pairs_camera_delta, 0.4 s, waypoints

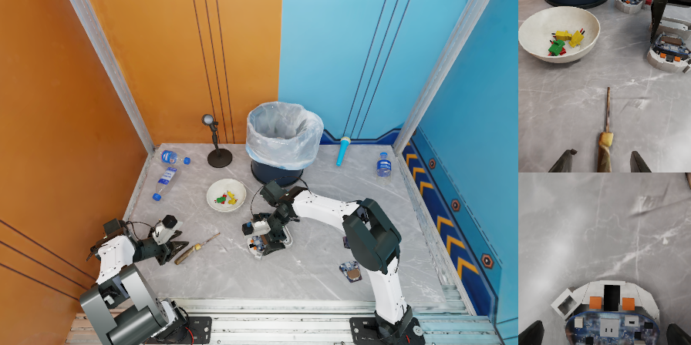R 3 237 892, -50 71 50, -39 -70 60, 92. L -248 214 832, 64 -5 76, 64 59 -50, 43. Camera 882, -1 -63 -77

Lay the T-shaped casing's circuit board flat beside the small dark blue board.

R: position x=-3 y=+0 z=+8 rotation rx=+0.6 ry=+1.6 rz=+1.2 grip=+1 | L: position x=-1 y=-1 z=+0 rotation rx=+0.1 ry=-0.1 rz=+0.0 grip=+1
